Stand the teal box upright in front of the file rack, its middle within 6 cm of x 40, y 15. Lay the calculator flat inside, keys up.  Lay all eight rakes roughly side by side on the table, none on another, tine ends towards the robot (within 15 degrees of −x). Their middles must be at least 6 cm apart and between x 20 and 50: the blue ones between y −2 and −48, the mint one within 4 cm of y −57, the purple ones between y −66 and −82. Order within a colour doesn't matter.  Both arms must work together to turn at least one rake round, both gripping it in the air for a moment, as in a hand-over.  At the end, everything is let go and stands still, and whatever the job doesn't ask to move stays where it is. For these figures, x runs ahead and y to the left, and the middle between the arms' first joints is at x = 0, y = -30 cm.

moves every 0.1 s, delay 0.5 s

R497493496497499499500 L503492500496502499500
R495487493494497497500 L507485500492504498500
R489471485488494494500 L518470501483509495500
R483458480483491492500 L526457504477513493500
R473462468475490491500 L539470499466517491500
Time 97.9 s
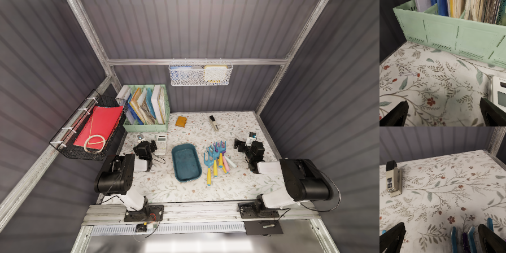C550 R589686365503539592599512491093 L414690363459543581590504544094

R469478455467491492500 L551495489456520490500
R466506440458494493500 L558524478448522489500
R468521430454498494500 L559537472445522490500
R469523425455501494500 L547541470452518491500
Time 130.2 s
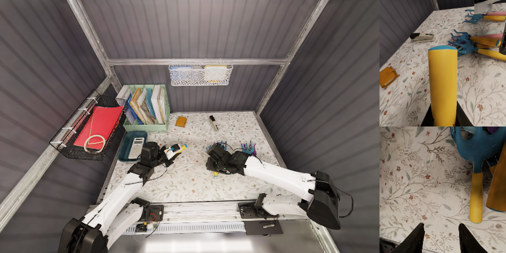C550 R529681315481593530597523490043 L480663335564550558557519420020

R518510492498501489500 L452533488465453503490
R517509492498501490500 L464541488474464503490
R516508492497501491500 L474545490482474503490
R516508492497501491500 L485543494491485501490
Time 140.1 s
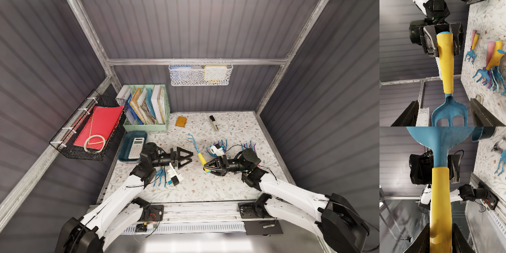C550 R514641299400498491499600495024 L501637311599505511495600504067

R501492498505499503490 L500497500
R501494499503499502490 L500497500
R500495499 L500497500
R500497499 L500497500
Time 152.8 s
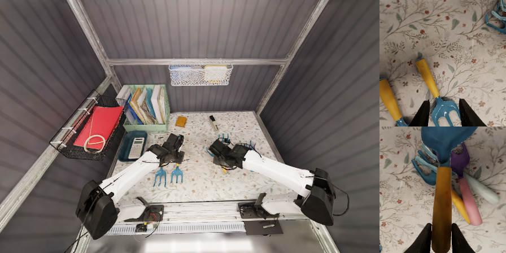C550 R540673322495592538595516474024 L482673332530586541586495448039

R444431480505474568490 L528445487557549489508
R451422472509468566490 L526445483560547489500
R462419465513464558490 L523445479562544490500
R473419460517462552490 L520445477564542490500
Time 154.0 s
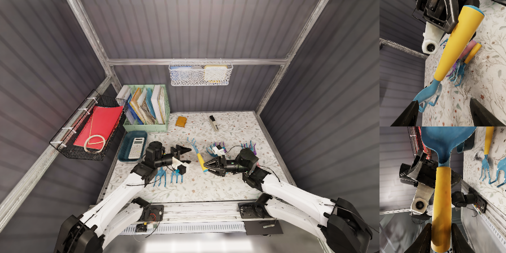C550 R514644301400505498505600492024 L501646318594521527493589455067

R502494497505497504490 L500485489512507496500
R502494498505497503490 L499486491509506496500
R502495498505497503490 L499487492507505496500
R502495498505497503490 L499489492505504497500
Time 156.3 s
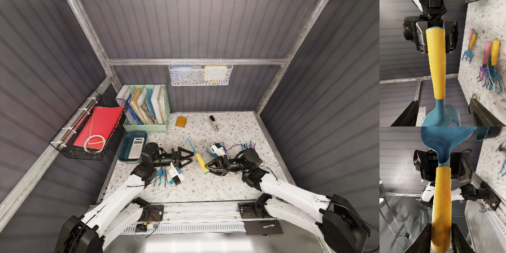C550 R515639298401497490497600499024 L502639312599507513493600501067

L508494494502506493500
L518496495502508489500
L526494494503509486500
L532487494504508487490
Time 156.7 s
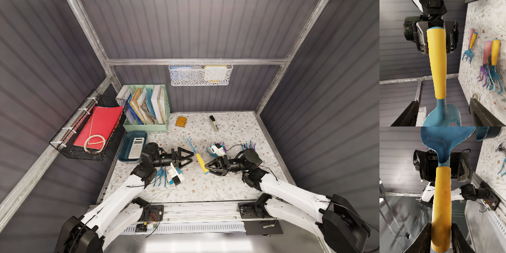C550 R515639298401497490497600499024 L502638312599507513493600502067

L532479495506505488490
L525474497507502490492
R500497500 L519476499506501493500
R500497500 L511477501505500494500
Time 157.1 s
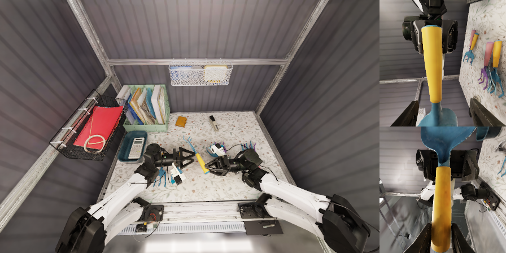C550 R515639298401497490497600499024 L508643312600502508498600499066

L506479501504500495500
L503482500503501495460
L503484499503502496460
R500498500 L503487498501502497469
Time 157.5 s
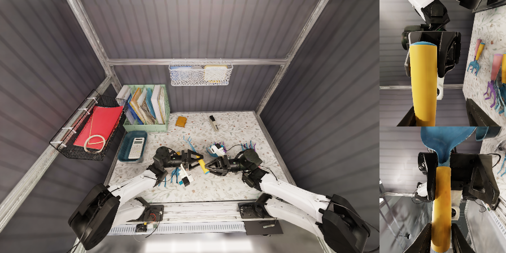C550 R515639298401496489496600499024 L515642311600497505503600501057

R500495500 L503493497499502499487
R500495500 L503493497499502499488
R500495500 L504493497499502499488
R501495500501500501533 L503493497
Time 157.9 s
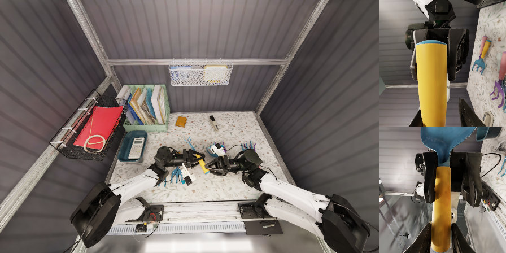C550 R515640298401497490497600499024 L516639312600493506506600505020

R501495500501500501533 L503493497
R508496501501500501524 L496493497
R514499502 L488491497501502498490
R528504507499504498500 L476493497498502497490
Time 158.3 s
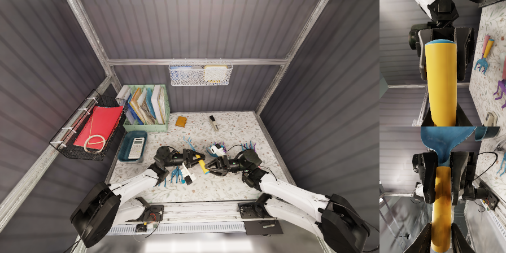C550 R515640298401497490497600499024 L516639312600493506506600505019

R539511510499506496500 L465494496494501497490
R546524522500517489500 L471498500480499498490
R548536532500526484500 L482499504468497498490
R549549539500534476500 L496506510453494499490
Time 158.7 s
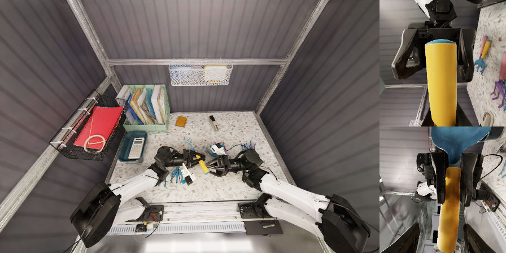C550 R516638299401495491495600503055 L516640312600495507505600503019

R552558544499538471500 L501512517443490500490
R558564543497538462495 L504514522438484500490
R564564539497536456495 L505512525437480500490
R571566528494530450488 L505515524437477500490
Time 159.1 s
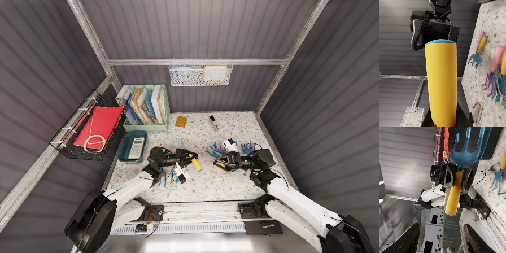C550 R531637307401497510499599514055 L507641315599496513506599489019

R575568517490525445491 L504519523436475500490
R579568504483517442495 L502523522437471501490
R581566494478511440500 L500524520438468501490
R581559482473504441500 L498524518441464502490
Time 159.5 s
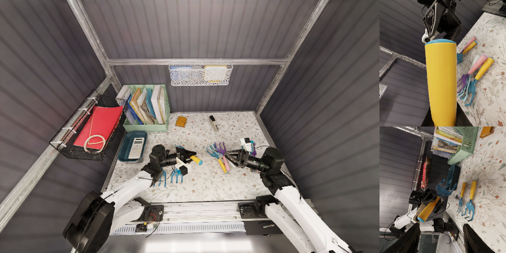C550 R550650324420525554539591515049 L507650323595513529511572432019

R580554472468498442500 L496524517443460502490
R568547467468494451500 L493525514447456504490
R557542465469493460500 L491525512450453505490
R538533469477494473500 L487524510455449507490
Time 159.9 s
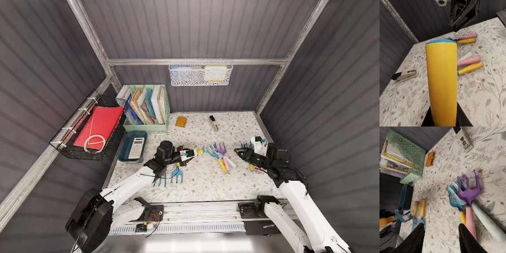C550 R569664331453560565577564498042 L508658330586535538529528409019

R523526475483497483500 L485523509459445508490
R512518481489499491500 L483524506465445510490
R506516482490500496500 L481525504470446511490
R503515483491501499500 L483533502479457509490
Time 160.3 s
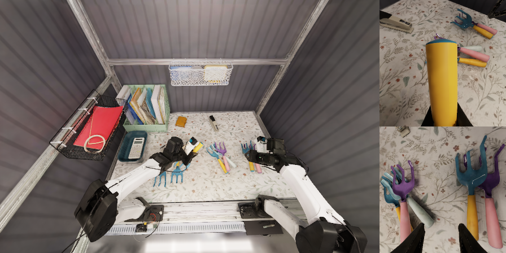C550 R590679328490589546598516489042 L506670335565564541564485424019

R501513484492501500500 L486538501486467506490
R501512484492502500500 L492538500493480502490
R500511483492502500500 L498535501498488499490
R500511484492502501500 L504524503501494497490
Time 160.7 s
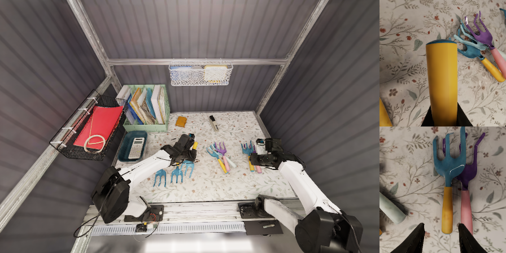C550 R596683326502592539600502492042 L501681336530588537595476479019

R500511484492502501500 L508513507503496495490
R499511484492502501500 L511502509504498494490
R499511484492502501500 L510499508504498495490
R499511484492502501500 L508498505503499496490
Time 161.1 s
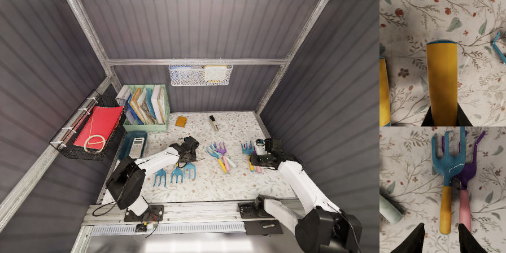C550 R596683326502592539600501493042 L495694334516594531598483500019

R499511484492502501500 L507498504502499497490
R499511484492502501500 L506499503501499497490
R499510484492502501500 L506498503501499497490
R499508487493502501500 L506498502501499497490
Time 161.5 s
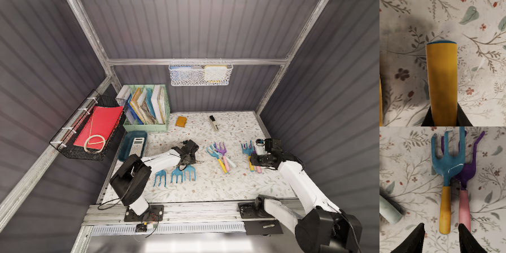C550 R596683326502592539600501493042 L496698335517593533598481502019

R500505491495501501500 L506498503501499497490
R500503494497501501500 L506497503501499497490
R500502495 L506498503501499497490
R500502496 L506497503501499497490
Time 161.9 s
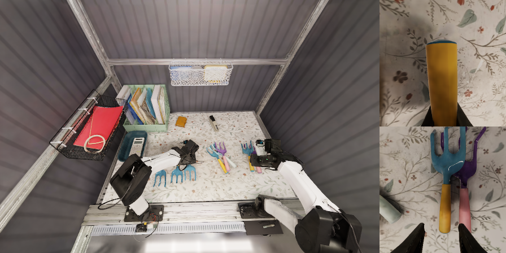C550 R596685324502593536600500493042 L496698335517593533598481502019

R500502496 L506497503501499497490
R500502496 L506498502501499497490
R500502496 L506497503501499497490
R500502496 L506497503501499497490
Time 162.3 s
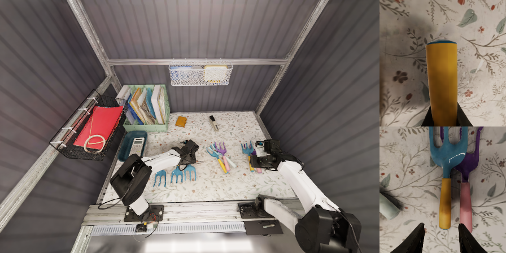C550 R596685322502594534600500492042 L496698335517593533598481503019

R499502496 L506497503501499497490
R499501497 L506497503501499497490
R499501498 L506498503501499497490
L506498502501500497490
L505498502
L505498501
L504498501
L504498500
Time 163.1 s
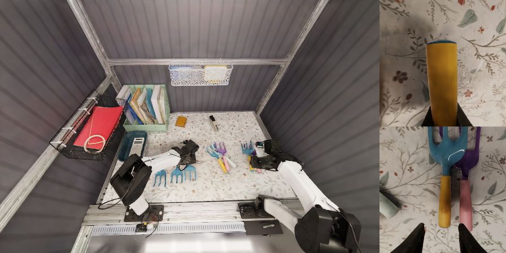C550 R596686322502595532600500492042 L496698335517593534598480503019

L504498500
L504498500
L504498501
L504498500
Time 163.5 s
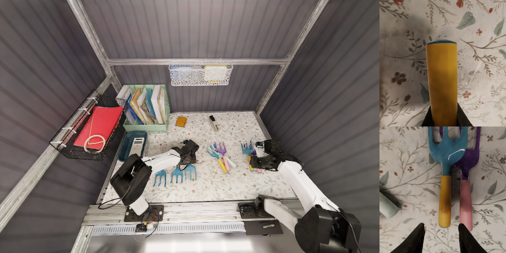C550 R596686321502595532600501491042 L496698336518592534598480503019

L504498500
L504498500
L504498500
L504499500
R500504501 L508502500
R500508501502500500500 L511506500
R500518502504500500500 L511509500
R501525505506500499500 L510508502
R501525509508500499500 L507505504
R502522513509499499500 L505503504
R503514516509499499500 L504501504502499499521
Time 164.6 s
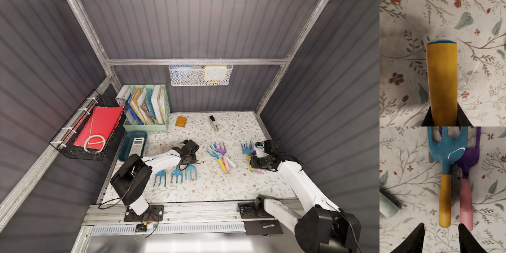C550 R596687321502595531600501491042 L498699335519592534598479503019

R503509516508499499500 L503501502501499500521
R502504515507499499500 L502500501501499500517
R501503513506499499500 L497502499
R501504511505499500500 L497496499
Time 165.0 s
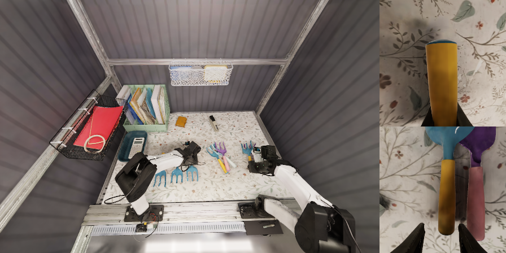C550 R595697318502595531600501491042 L500702335519592533598479503019

R501504509504499500500 L497490500
R501503508503499500465 L495475499
R500503506503499500465 L494460500
R500503503501499500483 L483448501
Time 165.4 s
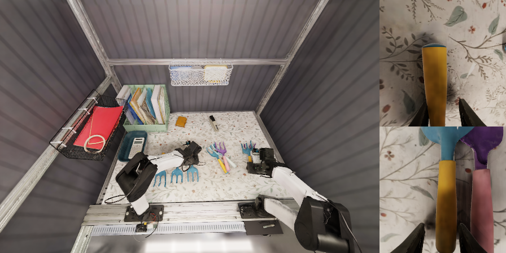C550 R596701320503594534600501491042 L501701336521591535597477503039

R500504502501499500484 L472443501
R500498502501499500484 L457450497
R500492502 L447458497
R500477501 L454470495498502503500
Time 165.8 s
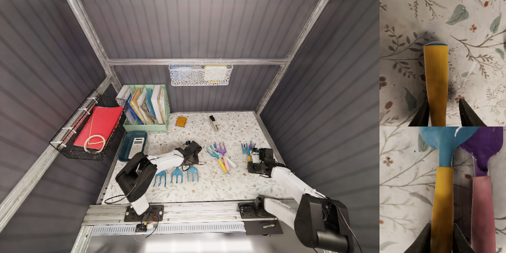C550 R596702321503593536600501491024 L501696336519592533598478503039

R500462500 L465478492498504503500
R499448503 L483486490500510501500
R499441505503499500490 L494487491504516499500
R486447504506500507490 L504483491512528497500
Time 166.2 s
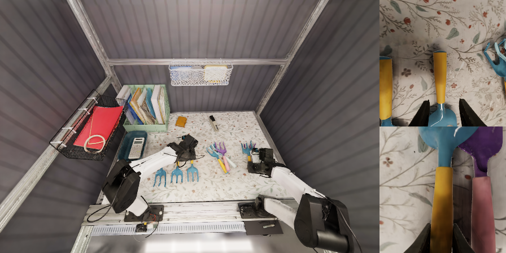C550 R596702321503593536600501491024 L492682337520591537597476505039

R474454503509501514490 L510479490519539494500
R451460507515500526490 L516473492527547493500
R433461513520500536490 L520467494534552492500
R422459516522498543490 L523463494540554493500
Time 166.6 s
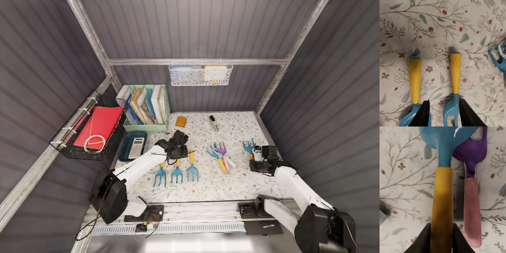C550 R596690322503592538600500491024 L485677336521591536597477500039

R417459515520497548490 L523461494544554493500
R417456509515494550490 L523459492548552494513
R417450506513491552490 L522458490551550495513
R418444499509486551490 L520457487555548496522
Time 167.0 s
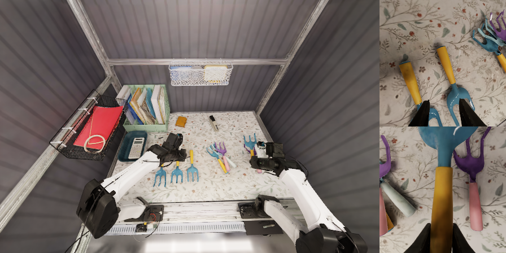C550 R586678322489587548598518490024 L487673333540583540589476460039

R419441493506482551490 L518456486557546496516
R422437484503477549490 L515456484560543496509
R424435476500474547490 L514456482562540496500
R429434468497469544490 L512457479564538496500
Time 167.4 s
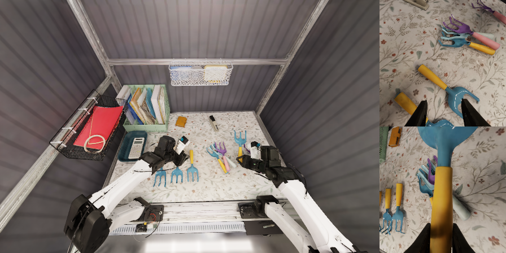C550 R562671323453567557581559498024 L493665330564564542557496418052

R434435462495466541490 L511457477565536496500
R444438460495465535490 L508459476566533496500
R453440457496466531490 L506462474566530496500
R466446463499471525490 L504466474562526496500
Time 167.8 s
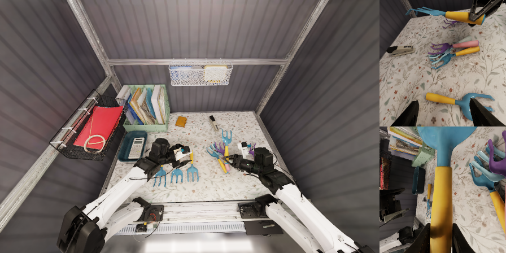C550 R540660317419539544546589506024 L498655326582542538521540411067

R476450468502476521490 L503469475557523495500
R486460478505484516490 L501474479547518496500
R492467484507489513490 L500479482538514496500
R496472490508494510490 L499485486526510497500
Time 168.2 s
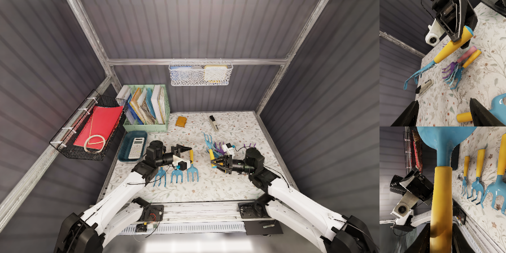C550 R521651307402515511515599498024 L501646319594521527498583444067

R498477493508496508490 L498490490518507498500
R499481494508497506490 L497493493511504499500
R499483495508497505490 L497495495507503499500
R499484495508497505490 L497496496504502499500
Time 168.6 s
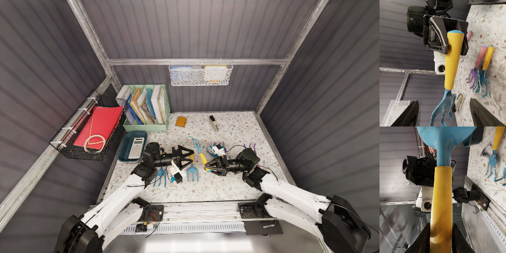C550 R515643300400501493502600494024 L503638313599507515494599491067

R499484495508497505490 L497496496503502499500
R499484496508497505490 L497496497503501499500
R499484496508498505490 L497496497503501499500
R499484496508498505490 L497496497
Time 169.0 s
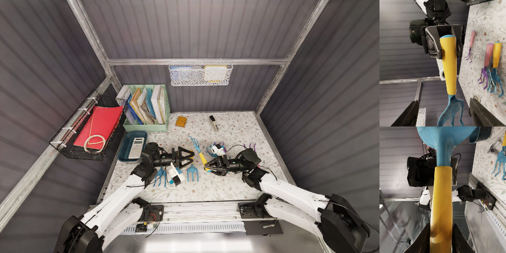C550 R515642300400500492500600494024 L503637311599506512494600501067

R499484496508498505490 L497496497
R499484497508498505490 L497496497
R499484497508498505490 L497496497
R499484496508498505490 L497497497
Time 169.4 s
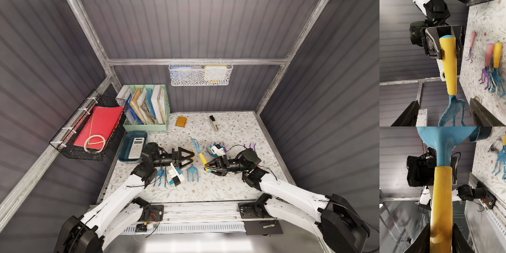C550 R515642300400500492500600494024 L503637311599506511494600502067

R499484496508498505490 L498499498
R499484496508498505490
R499484497508498505490
R499484497508498505490
R499485497508498505490
R499486497507498505490
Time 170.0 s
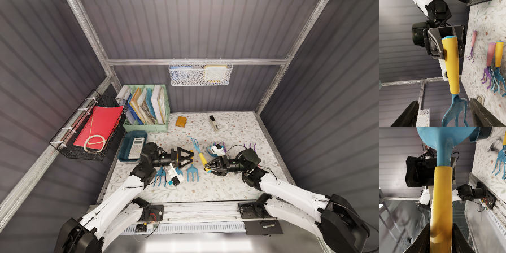C550 R515642300400500492500600494024 L502636310599504511495600504067

R499487497507498504490
R499488497506498504490
R499489498505499503490
R499489498505499503490
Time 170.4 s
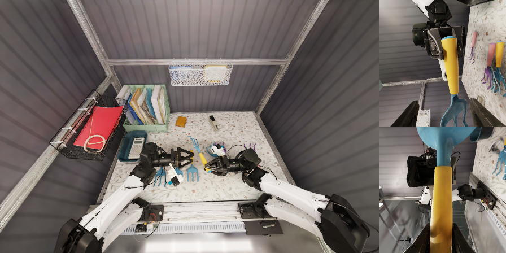C550 R515642299400499491499600495024 L502636310599504510495600504067

R499489498505499503490
R498489498505499503490
R499489498505499503490
R499489498505499503490
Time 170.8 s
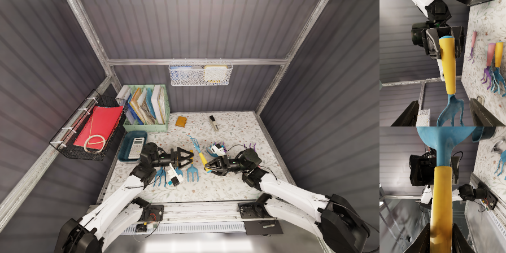C550 R515641299400498491498600496024 L502636310599504510495600504067

R499489499505499503490
R499489499505499503490
R499489499505499503490
R499489499505499503490
R499492499504499502490 L504502501499501498500
R499495499502500501490 L508503502499502497500
R500497500 L516507503498504493500
R500497500 L523508505498505490500
R500497501 L530504503499506488500
R500497501 L532496504501504488500
R500497501 L532485504503501489491
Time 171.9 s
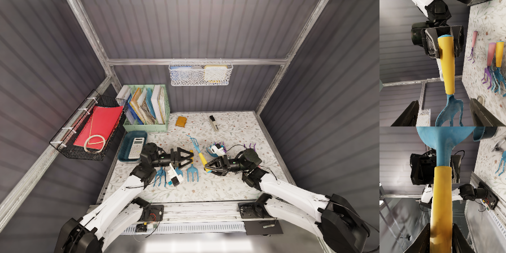C550 R515640299401498490498600497024 L502637311599503510496600504067

R500497501 L531482504503499491491
R500497501 L525481506503498493492
R500497501 L521482508503497495500
R500497501 L513486508502496497500
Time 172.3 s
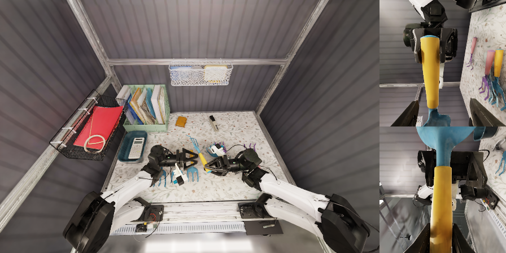C550 R515640299401498490498600497024 L510644312600498503502600498067

R500498500 L509490507500497498500
L506493506500497498460
L506493506500498499460
L506494505499498499469
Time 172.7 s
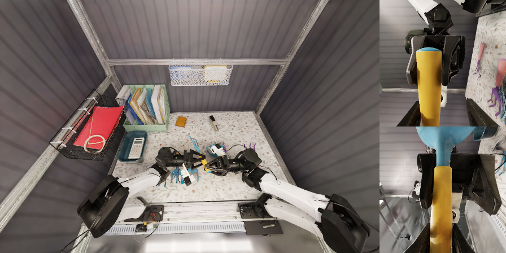C550 R515640299401498490498600497024 L518642311600492501508600501057

R500497500 L506501504497499501486
R500497500 L507501504497499501487
R500497500 L507501504497499501487
R501497500502500502533 L506501505497499501490
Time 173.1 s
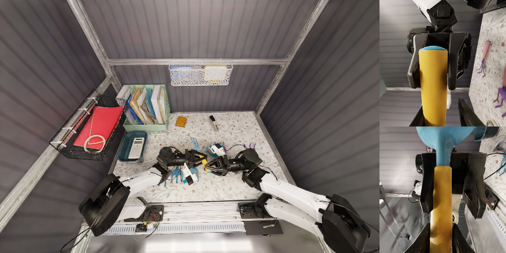C550 R515640299401498490499600496024 L519639312599489502511599504021

R501497500502500502533 L506501505497499501490
R508499501502500501524 L499501504497499501490
R515503502 L492499503
R531509508500504497500 L480500504494498500490
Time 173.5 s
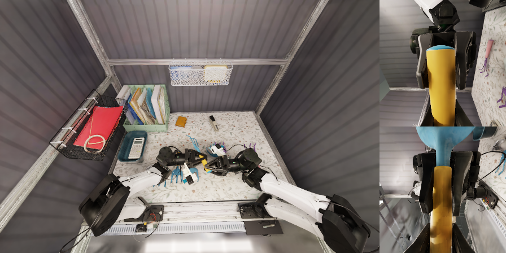C550 R515640299401498490499600496024 L519639312599489502511599504021

R544516515500509495500 L470503503490498500490
R554528527504521489500 L478510508475496502490
R556543536505529483500 L492510511463495502490
R559556542505536475500 L507512517449492503490
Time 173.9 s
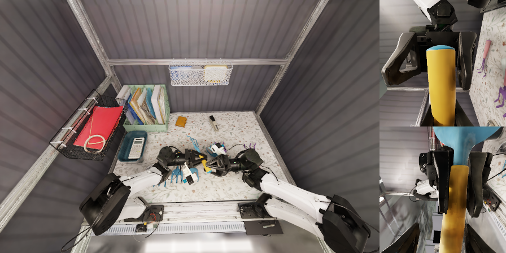C550 R516638299401495490495600501056 L519640312600491502509600503021

R562565546503539469500 L514515524439488505490
R569568542501538462500 L519516528434484505490
R574568537500536456500 L521517529432480505490
R579569525496529450486 L520525527431477507490
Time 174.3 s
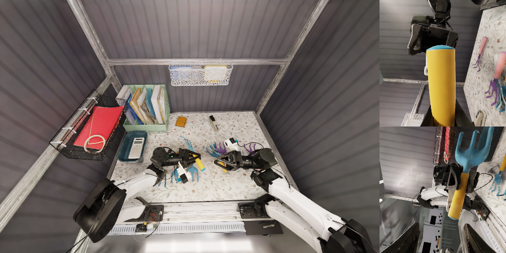C550 R532636308401497512500598518056 L511643315599492508508599487021

R582570514491524447486 L519532526430474508490
R585571501483516445493 L517535525432470509490
R586571490477511444500 L514536522433467510490
R585566477470502445500 L511536519437463511490
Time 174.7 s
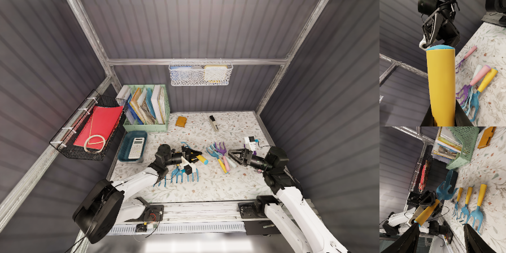C550 R552647324419520554538589523056 L515647322598505520509576436021

R583561467464495447500 L509536516439459512490
R570555461463491456500 L506537512443455513490
R557551458464489465500 L502538509446451515490
R535544461471491478500 L497537507452446517490
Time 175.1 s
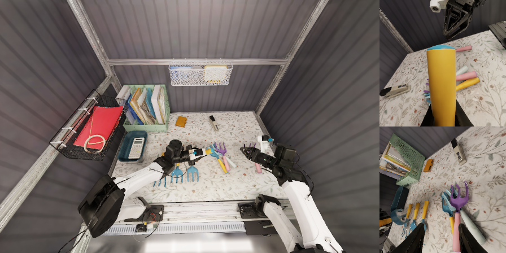C550 R578662332456556570582557505043 L522656329590531530524524406021

R520535469479494487500 L494535505457443519490
R508525476486497494500 L489535502465443520490
R502521479489500499500 L485536500471443521490
R498520480490502502500 L482544498480454519490
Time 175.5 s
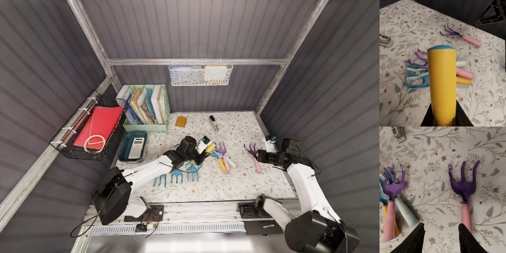C550 R602676328490587549599512498043 L526667333572560535557477421021

R496520481490502503500 L483549498487465515490
R496519481490503504500 L484548498494478511490
R495519481490503504500 L490542501498486507490
R495519481490503505500 L494532501501492504490
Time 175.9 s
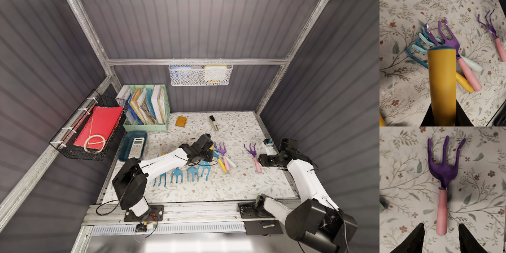C550 R608681325500592540600498504043 L527677333542584535590467471021

R494518481491502505500 L499522503503496502490
R494518481491502505500 L502512503504498501490
R494518482491502505500 L503507504504498501490
R494518482491503505500 L502505503503498502490
